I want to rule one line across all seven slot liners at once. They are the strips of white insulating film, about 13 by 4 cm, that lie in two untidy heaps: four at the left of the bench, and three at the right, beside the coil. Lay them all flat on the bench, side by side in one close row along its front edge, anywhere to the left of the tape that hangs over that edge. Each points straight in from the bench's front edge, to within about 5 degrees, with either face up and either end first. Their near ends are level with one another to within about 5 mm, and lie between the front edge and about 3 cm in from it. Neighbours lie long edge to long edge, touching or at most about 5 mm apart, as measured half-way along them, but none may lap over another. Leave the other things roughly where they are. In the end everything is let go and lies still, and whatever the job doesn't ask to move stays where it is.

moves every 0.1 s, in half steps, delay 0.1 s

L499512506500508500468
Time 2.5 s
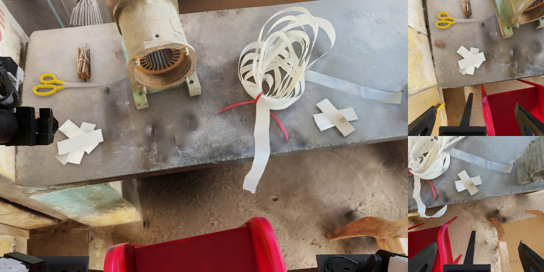C566 R613641319502587549600499497092 L415643320500589546600501498092

L495526511500516500468
L492548519500532500485
L488558521500544500500
L489574525502562500500
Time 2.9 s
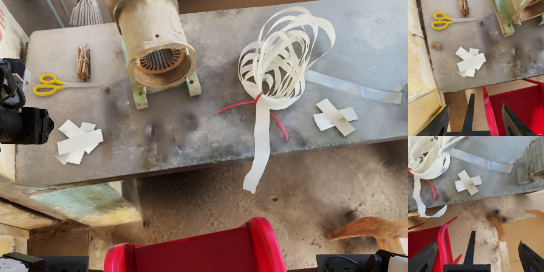C566 R613641319502587549600499497092 L412651324504590544599501490061

L491586529502574498500
L493598531502586498500
L498602534502592498500
L502610536502596498500
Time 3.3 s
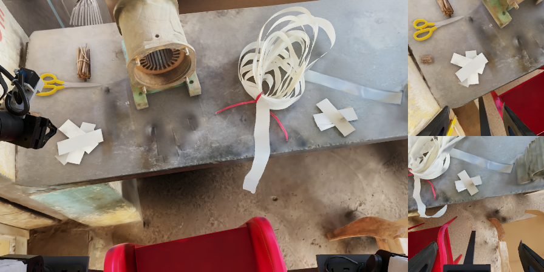C566 R613641319502587549600499497092 L408665330516590541593500463061

L502612536504596498500
L502608536506596495500
L500608536508594495500
L502602534509590493500
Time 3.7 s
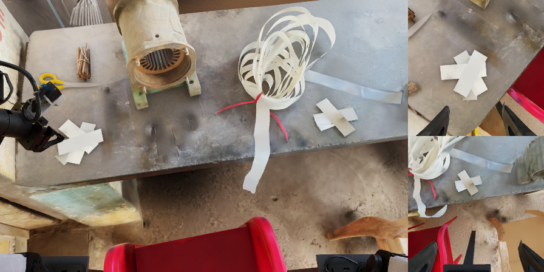C566 R613641319502587549600499497092 L406688337534591524565496424061

L500592532511584493500
L500570532515560492500
L500548536519538494500
L501528528517520494500
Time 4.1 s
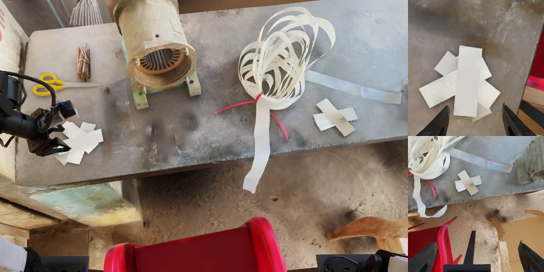C566 R613641319502587549600499497092 L405704340541590512537495407061

L504522516509512495500
L502516504503506494500
L504512500501504494500
L504506500501502494500
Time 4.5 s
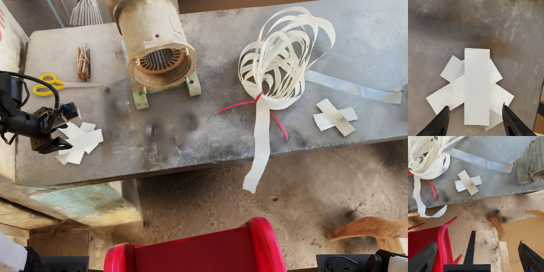C566 R613641319502587549600499497092 L405707342542590513533499405061

L504504500501500494500
L504504500499500494500
L504504500499500494500
hold
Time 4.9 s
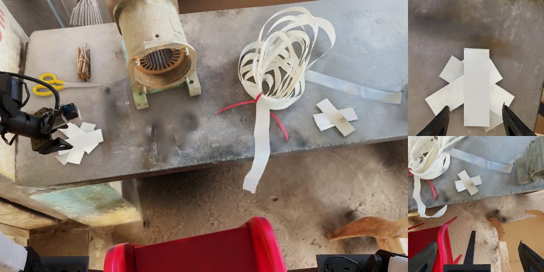C566 R613641319502587549600499497092 L405707342543589513532498405061

hold
hold
hold
hold
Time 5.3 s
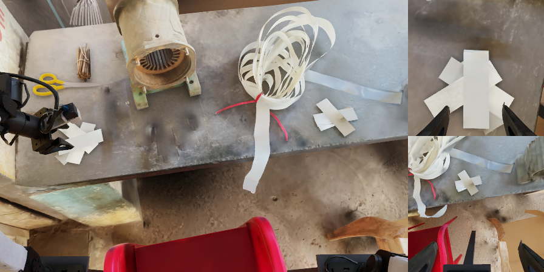C566 R613641319502587549600499497092 L406707342544589513532498405061

hold
L506510503
L513520507
L521528506
L524528501
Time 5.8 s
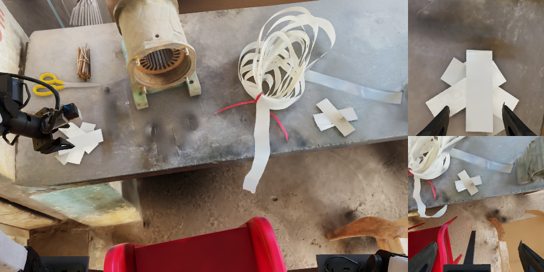C566 R613641319502587549600499497092 L406710343544589515533500405061

L524518499
L518516498
L512516499
L512520497
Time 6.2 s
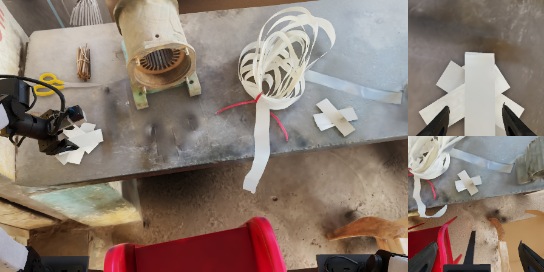C566 R613641319502587549600499497092 L407713344544588515533499405061

L512520497
L512518497
L512516497
L512514497
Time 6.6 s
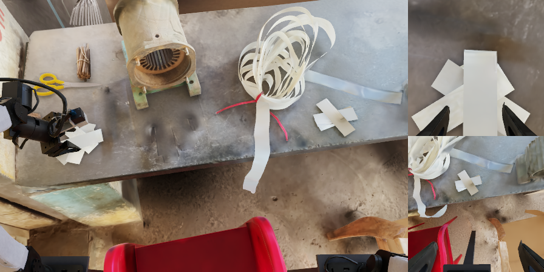C566 R613641319502587549600499497092 L407716344544588515533499406061

L512508499
L512504499
L512502499
L512502499
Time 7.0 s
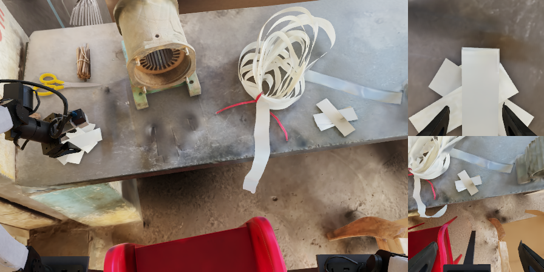C566 R613641319502587549600499497092 L407717343544588514533499406061

L510502499
L510502499
L508502499
L504502500
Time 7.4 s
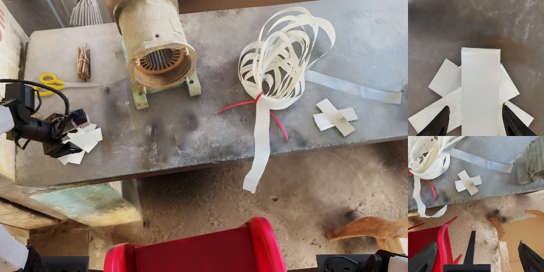C566 R613641319502587549600499497092 L408717343545588514533498405061

hold
hold
hold
L498502500500500500475
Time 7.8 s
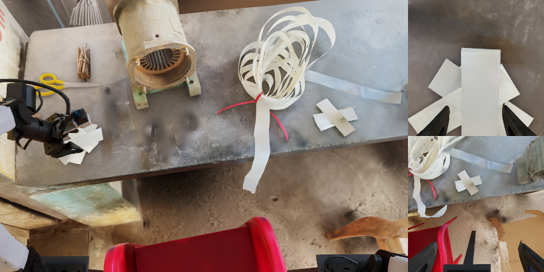C566 R613641319502587549600499497092 L409717343545588514533498406061

L498502500500500500475
L498502498500500500488
L500500498500500500494
L500500498500500500494
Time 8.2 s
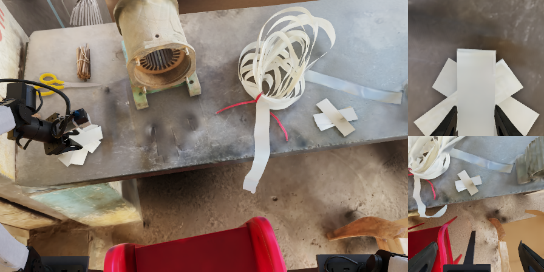C566 R613641319502587549600499497092 L409717344545588514533498406042

L500502498500500500494
L500500498500500500504
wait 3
R499510508500498500468 L500486502504500500500
R498520514500494500468 L499472508508500499500
R495536529502488500484 L507446511514492498500
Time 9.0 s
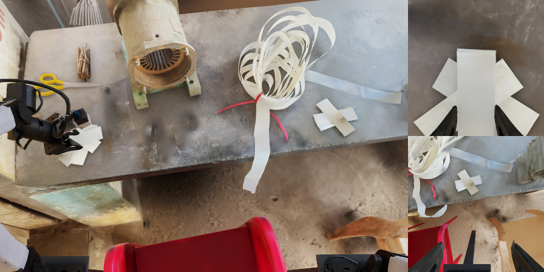C566 R613642319502587548600499497061 L409717344545588514533498406042

R494548537502484500500 L516418516518484498500
R487566546500478502500 L556408516516462498500
R484578554500472502500 L592408516512442497500
R479596563498466502500 L619430503499424494500
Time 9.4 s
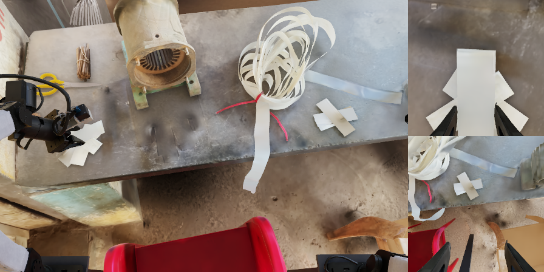C566 R613652327499586550600499504060 L417708345542587526543506410042

R475606567498462502500 L618448497493410493500
R473610567498460502500 L611462500491402493500
R471612568498458504500 L605468502493396493500
R471612566498458504500 L602470509497392494500
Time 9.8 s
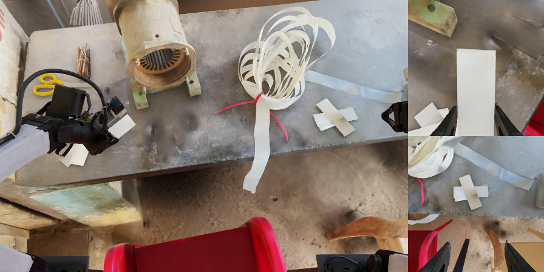C566 R612668338492586550598499518060 L438705342533588533568503426042

R471614566498456504500 L602470517502390496500
R470610560500458504500 L606476529504390496500
R470606556500458504500 L606484529506390495500
R471596545500462504500 L598494529509396495500
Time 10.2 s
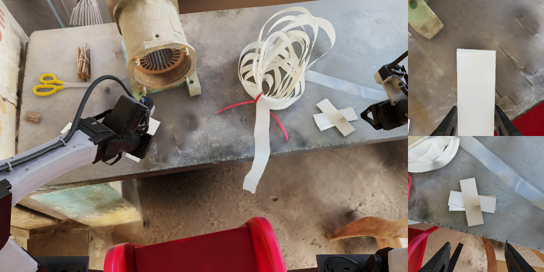C566 R610690350481587546593500538060 L462707338511592538594503467042

R472586539502466504500 L594496530515402494500
R475572529502476504500 L572504532517426494500
R478562521500484502500 L558508532519448492500
R481546512500490502500 L529506529517466494500
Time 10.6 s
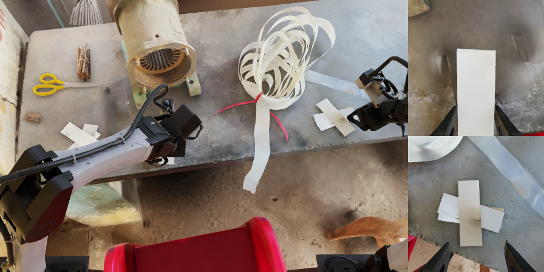C566 R609703356476586545588499548060 L476713339495591540600504502042

R483536508500492504500 L517502524513480494500
R486522504500494504500 L511488523514488496500
R486514502498494504500 L511480523512492497500
R486508502 L508478519510494499500
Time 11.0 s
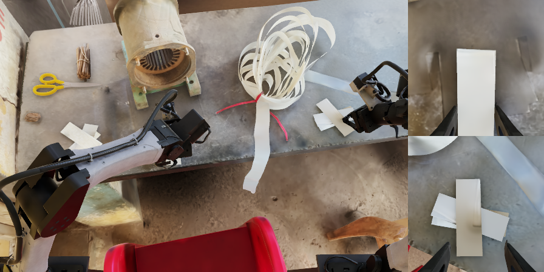C566 R608707357476586544587499549060 L476716339493591542599504510042

R486506504 L510478519510496499500
R486504504 L510476519510498497500
R486504504 L510476519510498497500
R488502503 L508480515508498499500
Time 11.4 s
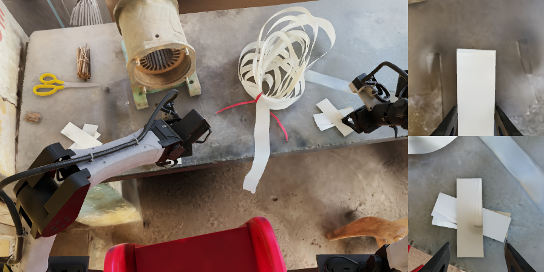C566 R607708357474586543586500550060 L477716340492590543599503511042

R494498503 L507484511506498499500
R496496504 L503490506
R500496504
R500496504 L498502498
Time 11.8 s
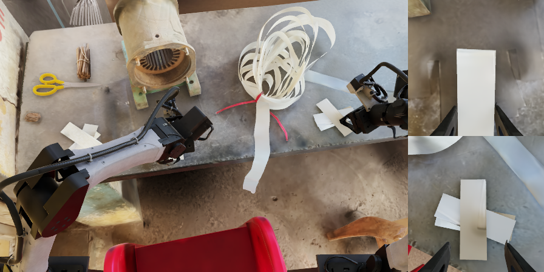C566 R606708356473586543586501551060 L478713342493589546599502512042

R500496504
R500496504
R502496504
R502496504
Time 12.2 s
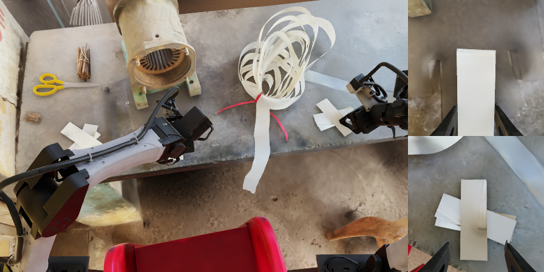C566 R606708357473586543586501552060 L478713342492589545599503512042

R502496504
R502496504
hold
hold
hold
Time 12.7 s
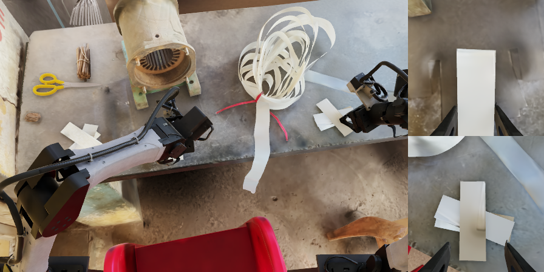C566 R607707357473586543586501552060 L478713342492589545599503512042

hold
R491512507 L500504498
R480522516 L500506498
R470528523 L500510496
R472526523 L500510496
R484518520 L500510496
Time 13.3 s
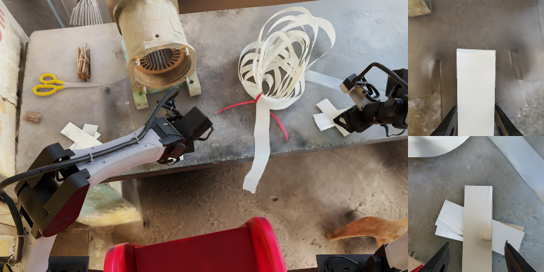C566 R602712359471586542584502554060 L478714342492589545599503512042

R496516515502506498500 L500512496
R503516510502506498500 L499512494
R505518506502506498500 L497514492
R504522502 L495514492
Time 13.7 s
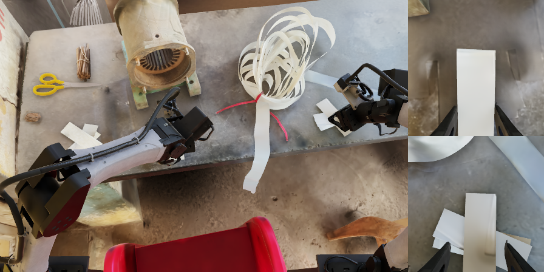C566 R601713361471585543584501554060 L478714342493589546599502512042

R504526496 L493514493
R503524490496504498500 L493514493
R503526488494504499500 L493514491
R502526486494504499500 L493510493
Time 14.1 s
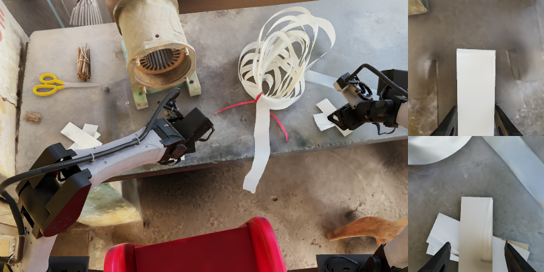C566 R601715363472585545584500554060 L478715341493589546599502512042

R503524488496504498500 L497506494
R503520488496504498500
R502518486496504498500
R502520484494504499500
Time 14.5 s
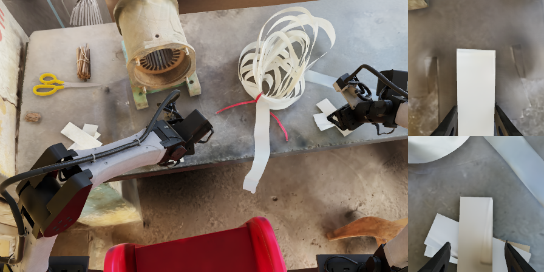C566 R601715363472585545584500554060 L478716341492589545599503512042

R502520484494504499500
R502520486494504499500
R502518486496504498500
R501512490
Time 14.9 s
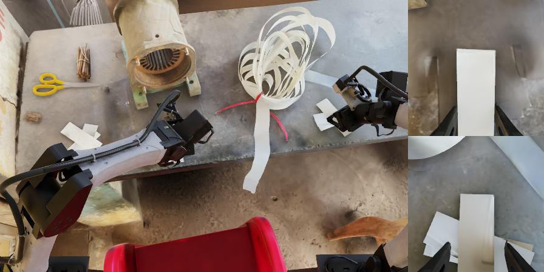C566 R601717362472586544585500553060 L478716341492589545599503512042

R499506494
R499504494
R501504494
R501504494
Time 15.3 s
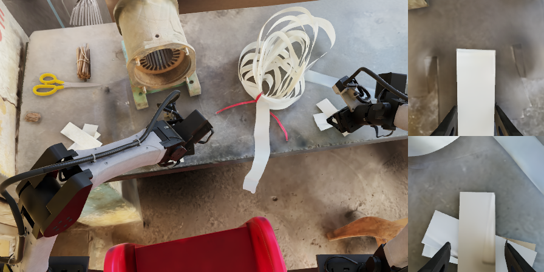C566 R601717362473585544585500552060 L478716341492589545599503512042

R499504494498500500475 L500500500502500500518
R499504494498500500475 L500500500500500500518
R499504492496500500488 L498498500500500500511
R499504492498500500494 L498496502
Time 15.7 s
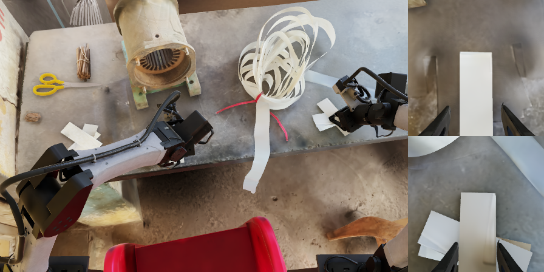C566 R601717362473585545585500552042 L478716341492589545599503512058

R499504492498500500494
R499504492498500500494 L498496502
R499504494496500500504
R499504494
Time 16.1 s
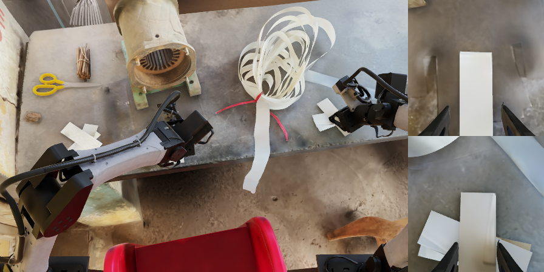C566 R601717362473585545585500552042 L478716341492589545599503512058

R500504496
R500502496
R500502496
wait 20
R500488502502500500500 L502490502502500498500
R501474506506500499500 L504482504504500496500
R497450508510500499500 L507466505507500493500
R491426511516502498500 L509452507509500491500
R460406504516506498500 L499440508509494493500
R432390500518510500500 L487436509507490493500
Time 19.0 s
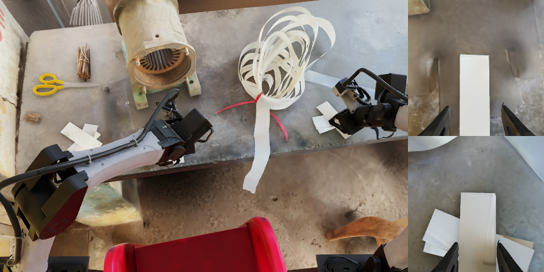C566 R599714359474587542586501551042 L478711341494588547599500512058

R402388491516514502500 L463442510506480495500
R390396486514518502500 L443442514506474495500
R386410484510522503500 L418448519506464495500
R384420485510526503500 L401458519504460496500
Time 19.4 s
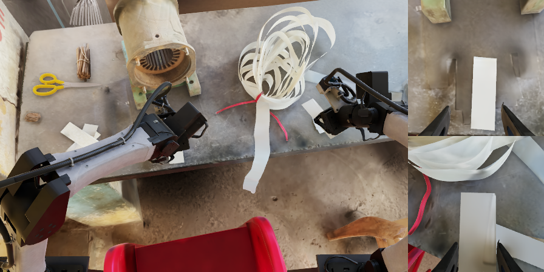C566 R579703353476586544587499550042 L471703341491588546598499520058

R384426489510528503500 L391474512502460498500
R382428491511530505500 L386488507500460500500
R379426501513532505500 L386496503498460502500
R371416518519532508500 L386498503498460502500
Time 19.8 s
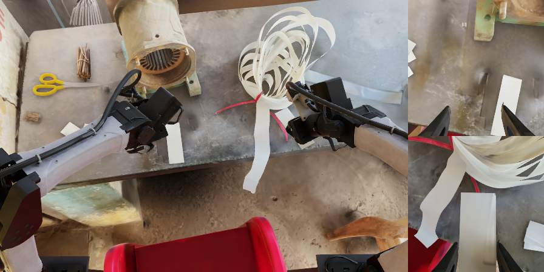C566 R558700344482589541590498544042 L455698343483588544592499539058

R364424525519532510500 L388500502498460502500
R364446523515532508500 L385502501498460502500
R363462521513532509500 L385506501498460504500
R360464526515532510500 L387510498498460504500
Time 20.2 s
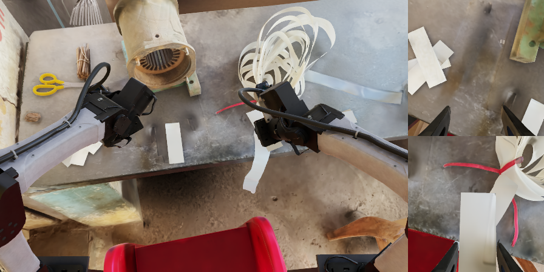C566 R535696341487589544593496536042 L437697344474589538582500557058

R358472528515532512500 L393516498498462504500
R356480530513530513500 L397520495498464504500
R363496531513530513500 L407524494498468504500
R367508535513528513500 L417526495500470504500
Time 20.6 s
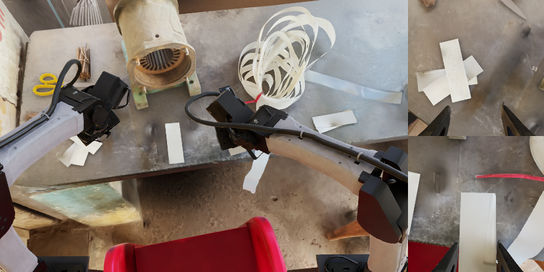C566 R512700341493589545596494527042 L421700345467589531571502571058

R389520534513526513500 L433530497500478504500
R407528534514524515500 L443534498500484502500
R435526533512518515500 L455538495500490502500
R451522532511512513500 L465540494
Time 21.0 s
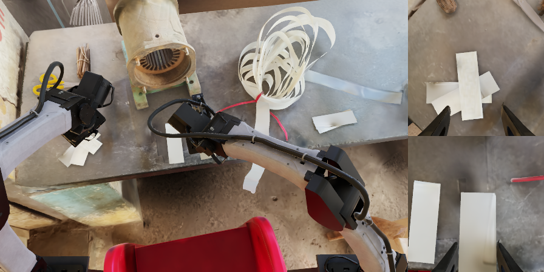C566 R499711342498589545598494518042 L413703346464589529564500577058

R463506530513508513500 L477536490
R465494530514506515500 L485532492
R471480527513504513500 L487526491
R475476525511502511500 L489522489494500505500
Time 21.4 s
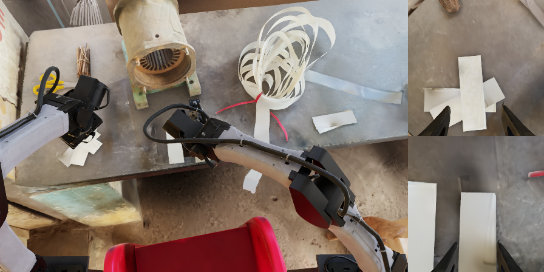C566 R497716342498589546599495515042 L411706346464589530563500578058

R479476525511502511500 L489522489494500505500
R476476523511502511500 L489520491494500505500
R478476523509502509500 L489520491
R480478520509502509500 L489520491
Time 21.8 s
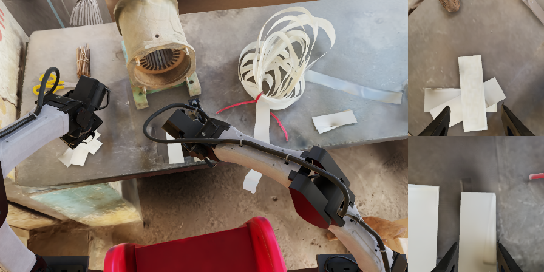C566 R496716343497588547599495515042 L411706345464589529563500577058

R482478518509502509500 L489518493
R488480515507502507500 L491514495
R493484509 L494512499
R495488507 L496510498
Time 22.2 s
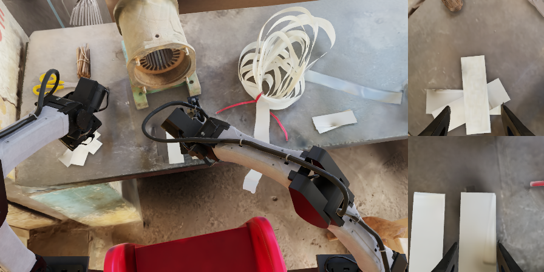C566 R495715345495587550599498514042 L410707345463588528563502577058

R496494504 L498508498
R498496502
hold
hold
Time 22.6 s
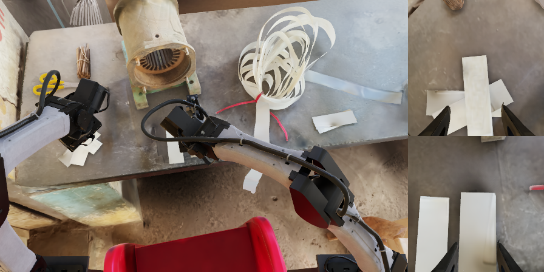C566 R494714345494586551599499513042 L410708344462588528563503577059

hold
R496504498 L498516502500492498500
R492506497 L496526504500486498500
R489508495 L495532507500482500500
R489512491 L497524508504484498500
